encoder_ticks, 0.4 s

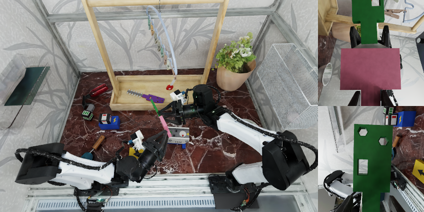R joints 30 78 47 5 -59 70, 234 -2 237, -2 97 -23, -3 -23 -97, 43. L joints -87 71 21 58 -50 -94, 142 -8 243, 79 -60 8, 4 18 98, 24. Camera -145 2 867, 56 1 -83, -2 -100 -3
2394,2933,2587,2100,1380,2840,43,1054,2853,2282,2711,1474,983,24

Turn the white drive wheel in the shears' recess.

2302,2891,2654,1795,1338,2653,43,1058,2840,2279,2699,1486,978,0
